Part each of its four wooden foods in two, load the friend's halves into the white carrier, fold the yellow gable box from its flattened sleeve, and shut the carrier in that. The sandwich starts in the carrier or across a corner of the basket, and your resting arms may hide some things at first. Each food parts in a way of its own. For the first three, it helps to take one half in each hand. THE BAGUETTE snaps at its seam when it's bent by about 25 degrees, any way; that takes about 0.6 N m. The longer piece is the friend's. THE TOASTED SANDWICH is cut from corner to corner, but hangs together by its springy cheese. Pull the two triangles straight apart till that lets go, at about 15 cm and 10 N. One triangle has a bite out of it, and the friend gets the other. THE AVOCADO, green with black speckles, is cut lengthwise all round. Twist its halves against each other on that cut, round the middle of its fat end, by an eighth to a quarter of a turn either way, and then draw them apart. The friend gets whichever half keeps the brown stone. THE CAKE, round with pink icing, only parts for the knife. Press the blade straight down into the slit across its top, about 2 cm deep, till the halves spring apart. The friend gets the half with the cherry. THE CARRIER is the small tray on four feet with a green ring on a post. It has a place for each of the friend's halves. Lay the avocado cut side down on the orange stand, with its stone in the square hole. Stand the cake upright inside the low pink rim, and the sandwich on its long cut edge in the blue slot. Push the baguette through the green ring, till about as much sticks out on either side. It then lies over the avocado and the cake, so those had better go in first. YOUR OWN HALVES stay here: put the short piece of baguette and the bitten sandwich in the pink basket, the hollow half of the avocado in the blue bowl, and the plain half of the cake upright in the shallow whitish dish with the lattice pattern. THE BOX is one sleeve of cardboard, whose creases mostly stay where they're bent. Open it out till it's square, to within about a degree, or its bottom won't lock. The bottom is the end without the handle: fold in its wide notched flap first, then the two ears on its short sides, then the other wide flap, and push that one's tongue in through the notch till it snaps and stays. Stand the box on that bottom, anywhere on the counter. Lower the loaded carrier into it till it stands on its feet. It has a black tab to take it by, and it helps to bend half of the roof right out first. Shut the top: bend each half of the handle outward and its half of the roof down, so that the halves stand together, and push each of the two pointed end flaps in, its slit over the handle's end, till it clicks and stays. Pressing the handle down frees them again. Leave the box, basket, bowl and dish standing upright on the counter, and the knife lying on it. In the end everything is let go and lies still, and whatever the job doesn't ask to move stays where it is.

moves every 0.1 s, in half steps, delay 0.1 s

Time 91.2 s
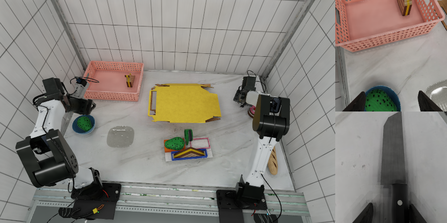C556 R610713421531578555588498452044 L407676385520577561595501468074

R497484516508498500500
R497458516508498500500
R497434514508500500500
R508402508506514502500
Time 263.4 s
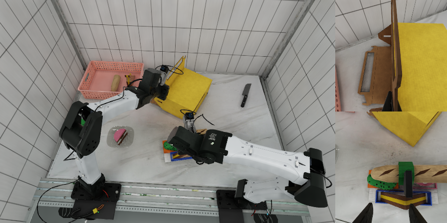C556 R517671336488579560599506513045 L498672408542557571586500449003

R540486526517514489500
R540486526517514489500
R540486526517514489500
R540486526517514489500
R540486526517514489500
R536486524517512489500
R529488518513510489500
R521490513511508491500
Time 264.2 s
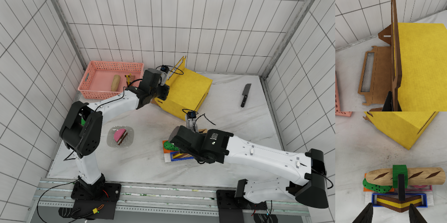C556 R519670338491577563599504510045 L498672408542557571586500448003

R517492511510506493500
R515492511508506494500
R513494509508504496500
R513494509508504496500
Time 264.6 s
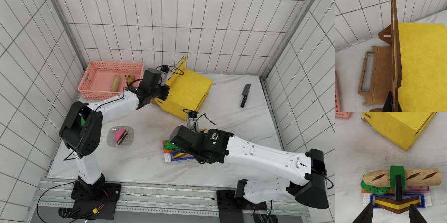C556 R520670339492577564600502509045 L498672408542557571586500448003

R513508519508500496500
R512522529508496496500
R508528538508496496500
R496524536508494498500
R488514533508494502500
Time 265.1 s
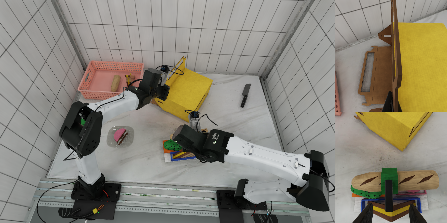C556 R523674342495577564600500509045 L498672408542557571586500448003

R485508523506494502500
R487508521506496500500
R489510521504496498500
R493514520
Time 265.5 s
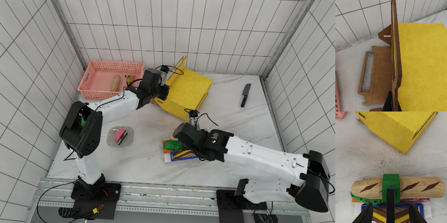C556 R522676344492575565599502511045 L498672408542557571586500448003

R495518520
R493520520
R493518518
R493512516
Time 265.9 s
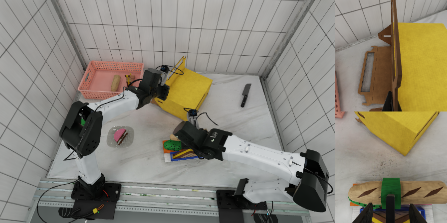C556 R522678346492576565599501511045 L498672408542557571586500448003

R495508512
R495504510
R496504508
R498506508
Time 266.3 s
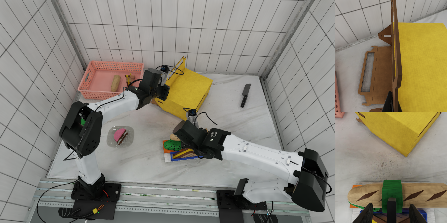C556 R522678347491575565599502511045 L498672408542557571586500448003

R498506508
R498506508
R498506508
R498506506
R498506506
R500502506
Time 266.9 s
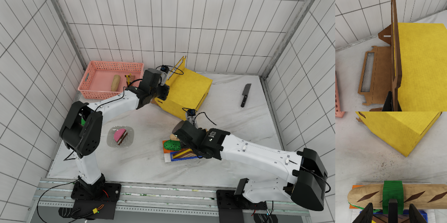C556 R521679347491575565599501512045 L498672408542557571586500448003

R502500504
R502500504
R502500504
R502498504
R502498504
R502498504
R502498504
R502500504
R502498504
R502500504
R502498504
R502498504
R502500504
R502500504
R502498504504502500460
R502500504504502498460
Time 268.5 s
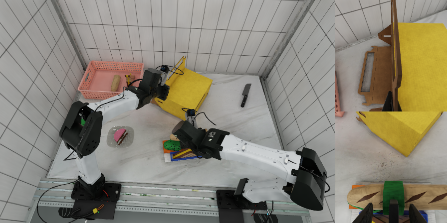C556 R521679348491575565599501512035 L498672408542557571586500448003

R502498504504502498475
R502498502502502500491
R502498502502502500491
R502498502502502500491
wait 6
R498474506504502502491
R496448508506502504491
R495422510508504508491
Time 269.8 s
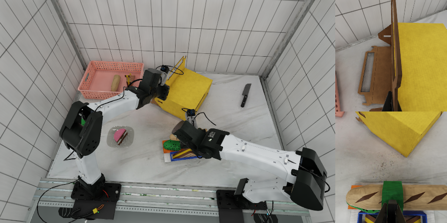C556 R521679348492575565599500512010 L498672408542557571586500448003

R491398513511504509491
R489374517515504513491
R491360517515504515491
R497372516515504513491
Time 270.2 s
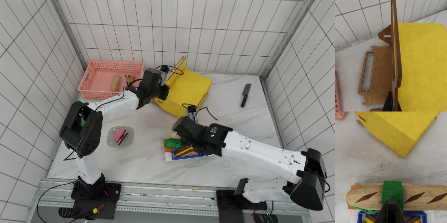C556 R522671347493576564599499512010 L498672408542557571586500448003

R523384515513506511491
R547396513510506507491
R555404513510506507491
R563400510513504509491
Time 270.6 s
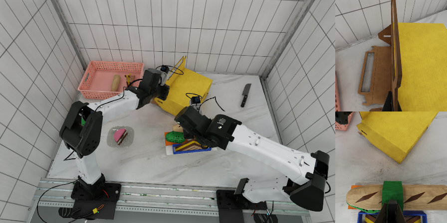C556 R525661349496576565600499508010 L498672408542557571586500448003

R565396508515502513491
R559404508513500515491
R563406508513500515491 L515484489507500510498
R561410508513498513491 L529470476513500519498
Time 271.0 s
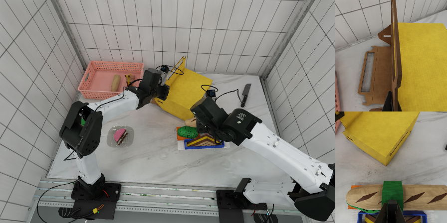C556 R538654351500575566600497503010 L498672408542557571586501449003

R553414509515496513491 L536460472517500523498
R557412509517494513491 L538448472522500527498
R557408509517494513491 L530446474522500531498
R553408509519494513491 L523446481522498531498
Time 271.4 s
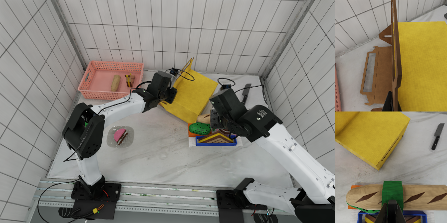C556 R550649352504576564600497498010 L506669403538556573584513447003

R551406509521492511491 L521450477522498531498
R551406511521490511491 L519454477522500533498
R547410509521490511491 L513458481522498531498
R549406511523488509491 L511462477524502531498
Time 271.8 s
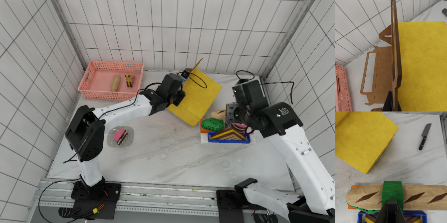C556 R563644353507577563600497493010 L513663397533554577579530446003

R549406511524486507491 L509464475524502531498
R543406511524486507491 L505468476524502531498
R543406513526486504491 L498470470524504535498
R543408517524484503491 L494470462524506537498
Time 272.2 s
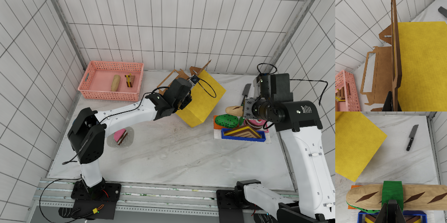C556 R576638353509577563599497489010 L518659392531549581572543446003

R537414522524484503491 L488474465522506537498
R542414524524484501491 L481474459524506537498
R543412521524482499491 L481474455526508536498
R537412522526482498491 L479476457524506533498
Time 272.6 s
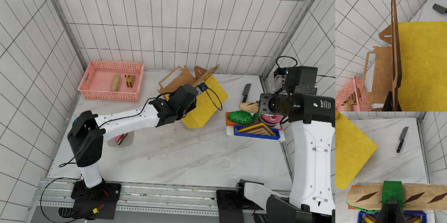C556 R588634354512578562599497485010 L522657385531544584562558447003

R541410522526482496491 L479476453526508532498
R542410524526480496491 L479476451528508530498
R535414522524482499491 L477474455526506526498
R537414522526482494491 L479474447530508528498
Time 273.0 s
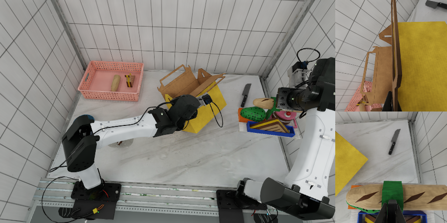C556 R600628355513578561598497482010 L522656375532539586548572449003

R533416522524482495491 L478474439534510528498
R523422521524482497491 L478482427540512528498
R515426519526484496491 L479486421542514530498
R493438518524482497491 L481482451531506520498
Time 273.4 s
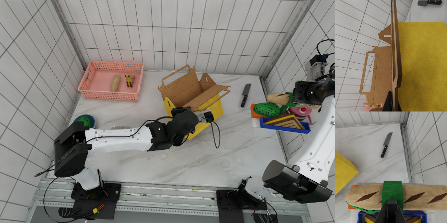C556 R611623356515578561598496481010 L522656363536531588532584457003

R479444515524482497491 L481486457533504518498
R475444518526482496491 L479492453535502518498
R475446518526484496491 L476490463531498510498
R477444519526484496491 L481496457533498512498
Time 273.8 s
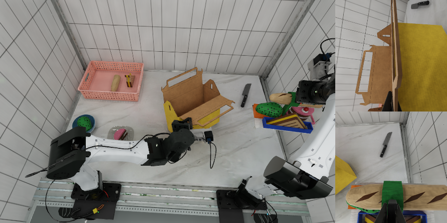C556 R612623356513579560598497482010 L522660352541524588517593467003

R479444519526484496491 L483498457537498512498
R479444519528486496491 L484492469532496504498
R471444522528484496491 L498500464534496504498
R463442522528482496491 L506502462538494504498
